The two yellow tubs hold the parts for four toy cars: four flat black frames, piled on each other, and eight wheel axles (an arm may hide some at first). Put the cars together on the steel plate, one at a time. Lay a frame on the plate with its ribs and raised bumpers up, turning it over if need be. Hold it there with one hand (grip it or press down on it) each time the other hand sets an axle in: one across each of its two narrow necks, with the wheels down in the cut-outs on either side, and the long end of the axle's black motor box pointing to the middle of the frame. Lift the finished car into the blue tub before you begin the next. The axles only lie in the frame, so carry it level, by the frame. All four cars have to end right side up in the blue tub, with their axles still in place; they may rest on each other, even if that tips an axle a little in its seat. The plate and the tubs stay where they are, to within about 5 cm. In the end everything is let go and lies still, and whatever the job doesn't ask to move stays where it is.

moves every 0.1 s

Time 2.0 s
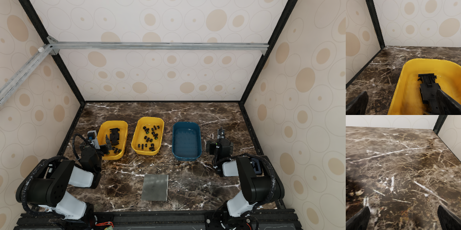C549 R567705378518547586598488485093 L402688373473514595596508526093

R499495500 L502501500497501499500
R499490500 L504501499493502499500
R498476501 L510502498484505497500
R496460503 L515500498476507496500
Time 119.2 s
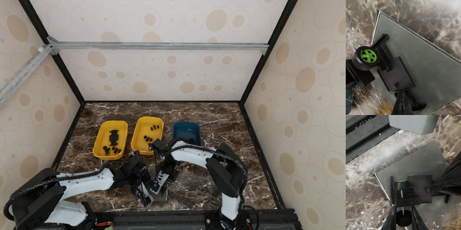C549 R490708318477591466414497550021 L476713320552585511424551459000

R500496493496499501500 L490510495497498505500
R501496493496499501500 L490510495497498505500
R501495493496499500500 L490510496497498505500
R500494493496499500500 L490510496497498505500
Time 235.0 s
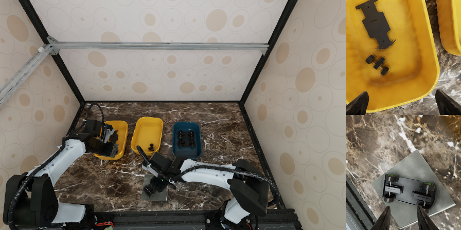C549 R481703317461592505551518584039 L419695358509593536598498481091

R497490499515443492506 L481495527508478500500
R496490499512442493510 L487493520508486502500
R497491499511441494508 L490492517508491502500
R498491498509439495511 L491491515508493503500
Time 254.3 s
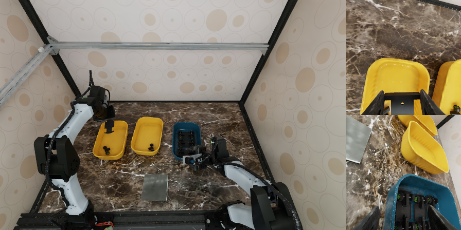C549 R518693349420549536496437577068 L417678397501588547597488520049

R475435490567466524505 L571472469520499463500
R478435485569465521500 L580471476524499456500
R479441485563468517500 L585468480524502451500
R480447485557471513500 L588462483524504448500
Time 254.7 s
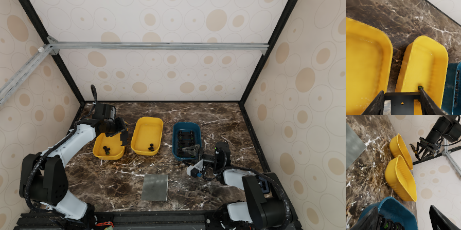C549 R512684346405515527496407538071 L439683383531577556585452519049

R480453488547477510500 L589457484521509447500
R481460491539483507500 L589455482518513447500
R483468494528488505500 L589452479514518448500
R485473498521492504500 L588450476512521449500
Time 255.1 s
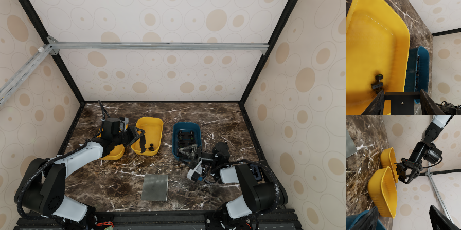C549 R508679343401504516498401511071 L464683374566551555556418509049

R490477501515495503500 L588451473508526451500
R492480502512496502500 L586458469504530454500
R494482503510497502500 L577461467502532460500
R495483502510497502500 L568459466502531465500
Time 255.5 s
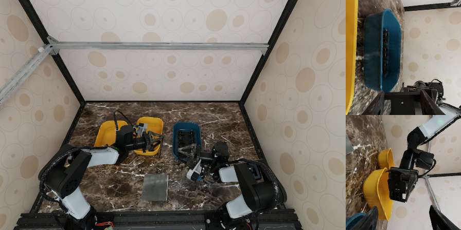C549 R507677343401503515498400507071 L488683367590526536525403506049

R495484502509497502500 L550456473505525472500
R495484502509497502500 L537452481507520477500
R495484502508497502500 L521452490510512483500
R495484502508497502500 L511459494510507488500
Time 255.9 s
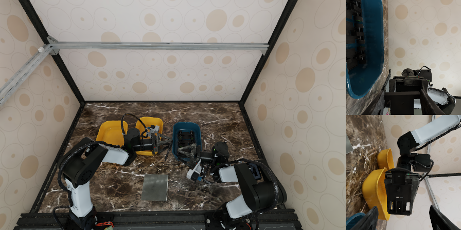C549 R507677343401502515499400506071 L500681361598508516507401507049

R495485502508497502500 L506468496509505491500
R495485502508497502500 L505473497508503493500
R495485502508497502500 L505476498508503494500
R495484502508497502500 L505477498508502495500
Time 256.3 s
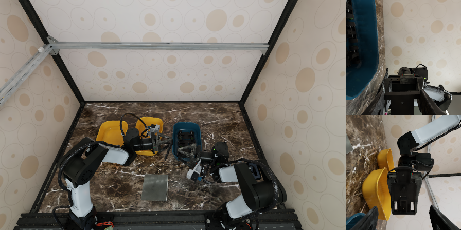C549 R507677343401502515499400506071 L501678360599504515503400506049

R495484502508497502500 L505478499507502495500
R495485502508497502500 L505478499507502495500
R495484502508497502500 L505478499507502495500
R495485502508497502500 L505479499508502496500
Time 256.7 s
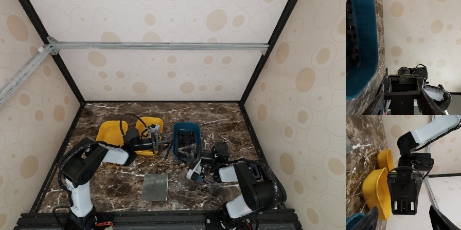C549 R507677343401502515499400506071 L501678360599504515503400506049

R495484502508497502500 L505479499508502496500
R495485502508497502500 L505479499508502496500
R495485502507497502500 L505479499508502496500
R495485502507497502500 L505479499508502496500
R495485502507497502500 L505479499508502496500
R495484502507498502500 L504481499507502496500
R495485502507498502500 L502485498506501497500
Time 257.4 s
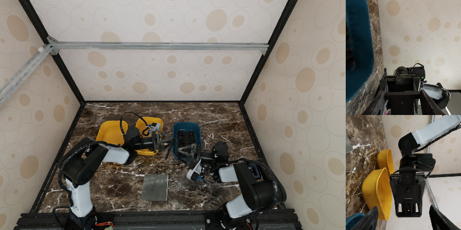C549 R507677343401502515499400506071 L502675360599501513501400503049

R495485502507497502500 L500490498504500498500
R495485502507498502500 L500492499503500498500
R495485502507498502500 L500492499503500499500
R495485502507498502500 L499493499503500499500
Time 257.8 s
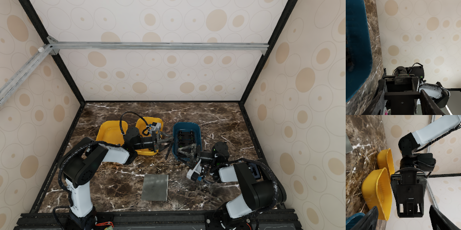C549 R507677343401502515499400506071 L502674360599501513500400502049

R495485502507497502500 L499493499
R495485502507498502500 L500494499
R496486502506498501500 L499494499
R497489501505498501500 L499493499
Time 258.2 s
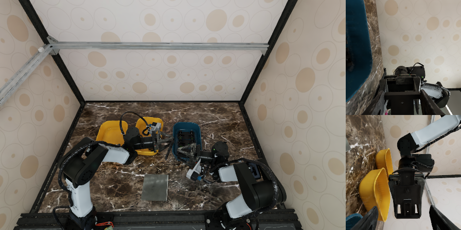C549 R507676343401501514499400503071 L502674360599501513500400501049

R497489501505498501500 L500493499
R497489501505498501500 L499493500
R497489501505498501500 L500493499
R495489501505498501500 L500493499
R492489501505498501500 L499493499
R487488502505498502500 L499493500
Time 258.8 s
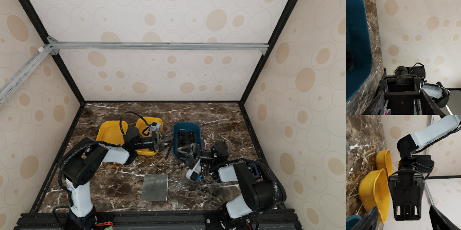C549 R506676343401501513499400503071 L502674360599501513500400501049

R482488504505499502500 L499493500
R478488508504500502505 L499493499
R475488511504501502505 L499493500
R477488512504502502500 L499494500
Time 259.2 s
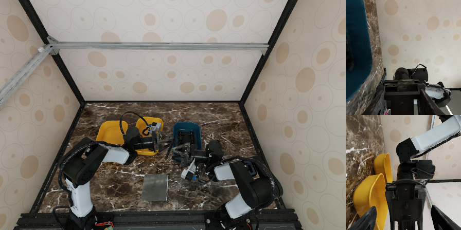C549 R500675343400501510499400502075 L502674360599501513500400501049

R480489512503502502500 L499493500
R486490511503502502500 L499493500
R490490510503502502500 L499494500
R494490508503502502500 L499494500
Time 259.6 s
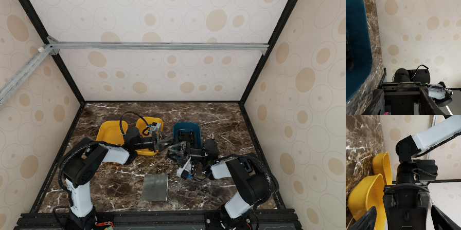C549 R495675345401501511499400502075 L502674360599501513500400501049

R495489506503501502500 L499493500
R496489505503501503495 L499493500
R496489505503500503495 L499493500
R496489504503500502493 L499494500
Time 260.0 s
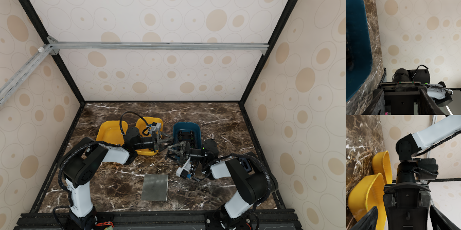C549 R495676345401501512499400503071 L502674360599501513500400501049

R496488504504500502493 L499493500
R496487504504500502493 L499494500
R496487504504500502493 L499494500
R496488503504500502493 L499494500
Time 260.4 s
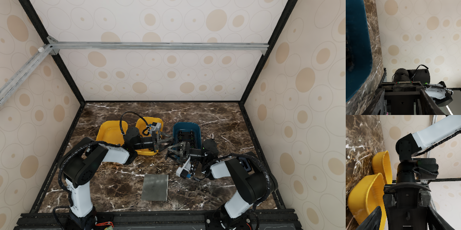C549 R495676345401501512499400503061 L502674360599501513500400501049

R496488503504500502493 L499494500
R496488503504500502493 L499494500
R497489503503500502493 L499494500
R497490503503500502493 L500494500
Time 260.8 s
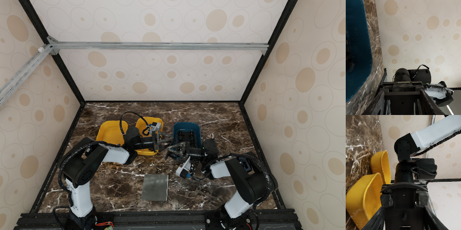C549 R495675345401500512500400501052 L502674360599501513501400500049

R497492502502500502493 L500494500
R498493502502500501493 L500494500
R498493502502500501495 L500494500
R498493502502500501495 L500494500
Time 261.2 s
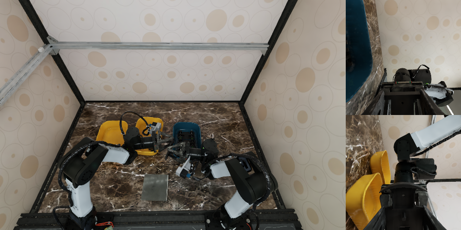C549 R495674346401500512500400501049 L502674360599501513501400500049

R498492502502500501506 L500494500
R498493502 L500495500
R498493502 L500495500
R498493502 L500495499
R498493502 L500495499
R498494502 L500496500
R498494502 L500496499
R498494502 L500496499
R498494502 L500496499
R498494501 L500496499
R498494502 L500496499
R498494501 L500496499
R498495501 L500497499
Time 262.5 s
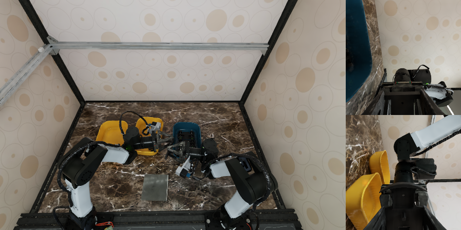C549 R495674346401500512500400500049 L502674360599501513501400500049

R499495501 L500497499
R499495501 L500497499
R499495501 L500497499
R499495501 L500497499500500499520
R499495501 L500497499500500499520
R499496501 L501499499500500499513
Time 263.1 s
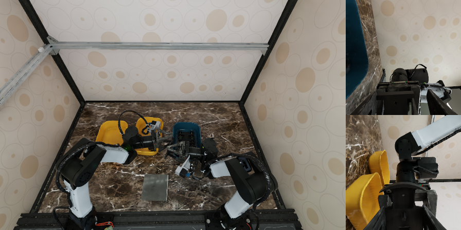C549 R494673346401500512500400500049 L502671360599498513499400498068

R500496500 L501506500
R500498500 L501509500
L501509501497500501500
L501509501497500501500
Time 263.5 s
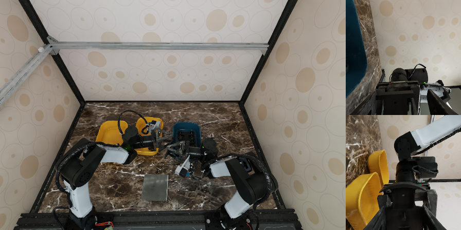C549 R494673346401499512501400499049 L502670360599498513498400497068

L501510501497500502500
L497510500
L494510500
L485510498498500502500
L476511497497501502500
L465516491496501505500
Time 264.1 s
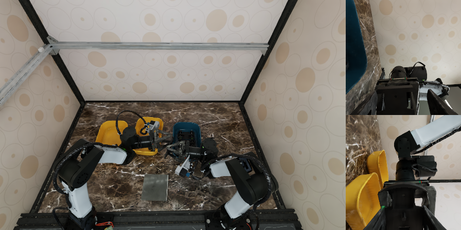C549 R494672346401499511501400499049 L499670359599498512498400497068

L459519489496501508500
R503501499 L456526481494502513500
R505501498 L457535474491504518500
R508503495495501500500 L455547467487505524495
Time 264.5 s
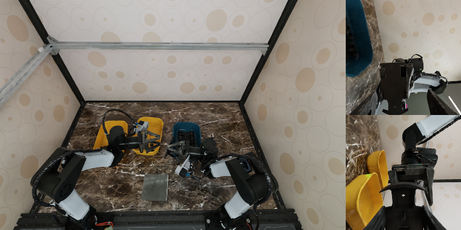C549 R494672346401499512501400499049 L485667354599505513506400493067

R510505491490501499500 L452557461483506528495
R507512485476503497500 L451564456480506530493
R502518482464505494500 L451568451477507530493
R493527479449509490500 L449566447476507530493
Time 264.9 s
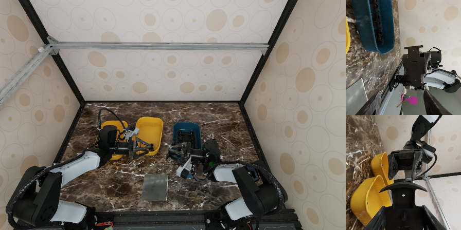C549 R495672342401503515500402517049 L473676346596528510528404498058

R486536477438512486500 L446558445477507530493
R484546477431516481500 L444551442478507529493
R485551480429519476500 L444549439479507530493
R486550482433523471500 L449545439479507527493
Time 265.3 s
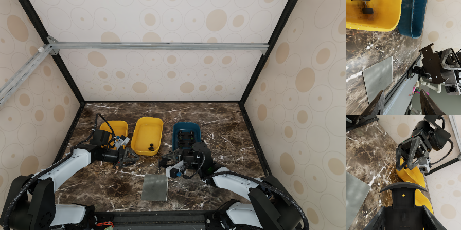C549 R488680334405529516490429570049 L458686336586551505551414506048

R487549481437525467500 L456539441479508524493
R490549477444527463500 L466530451481507518493
R493552476450529459500 L474523459482506514493
R496555475458530455500 L483517467484504509493
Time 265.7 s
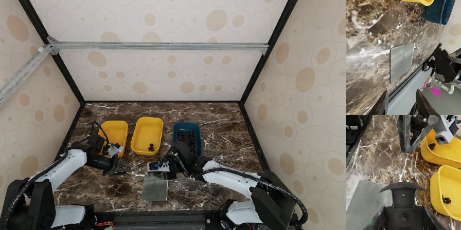C549 R480688327424564510492476597049 L449693328576565497565424508037

R499553474465531453500 L489512474486502506493
R503549476474530454500 L493509478487501504493
R506546478482528456500 L494508480487500502493
R511541484489523464500 L495508481486500502493
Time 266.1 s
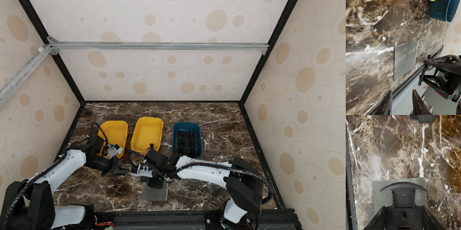C549 R474700319458591506511499599049 L448693327574567497567426507027

R514536488493518471500 L495509481486500501493
R516527493496512480500 L496509481486500501493
R513520497497507488500 L496509481486500501493
R509513498498503493500 L496509481486500501493
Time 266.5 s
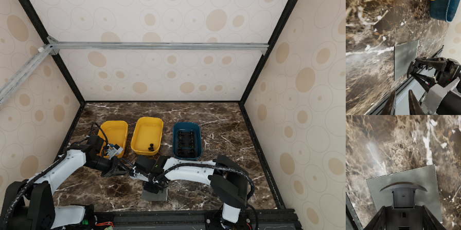C549 R476706317475597507524499597049 L448693327574567497567426506017

R506510498498501495500 L496509481486500501493
R505509497498500496500 L496509481485500501494
R504509497498499496500 L496509481485499501495
R504509497498499496500 L496509481485499501495
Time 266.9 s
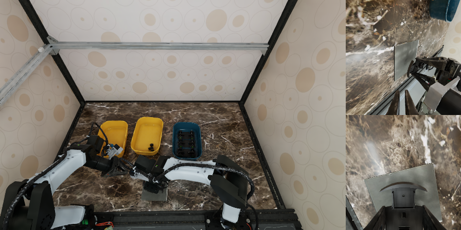C549 R477706317476597507525499597049 L448693327574567497567426506006

R504509496498499496500 L496509481485499501495
R504509496498499496500 L496509481485499501496
R503509496498499497500 L496509481485499501500
R503509496498498497500 L496508482486500501500
